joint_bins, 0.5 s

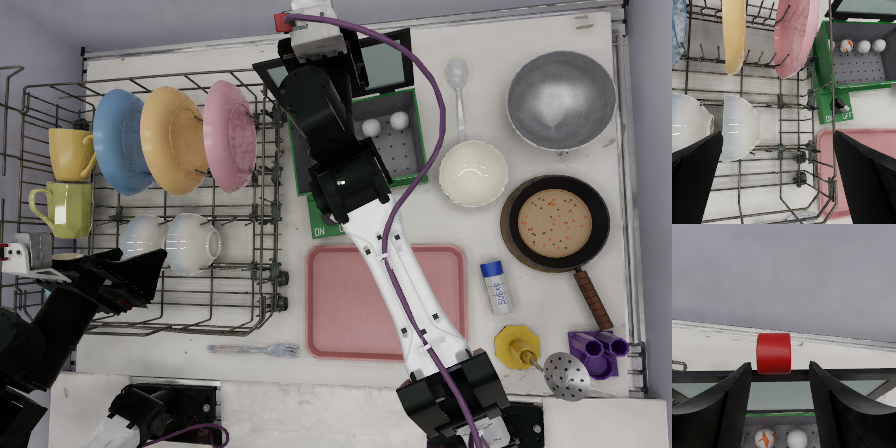R joints 25 122 113 -7 17 5, 590 -81 282, 96 13 -27, 13 -99 0, 46. L joints -21 59 68 -39 -9 -24, 297 201 306, 85 -17 -51, -2 -96 29, 89. Camera 288 -206 876, 8 19 -98, 0 -98 -19

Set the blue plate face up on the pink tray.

131 111 107 131 131 128 131 128 128 128 128 128 128 255
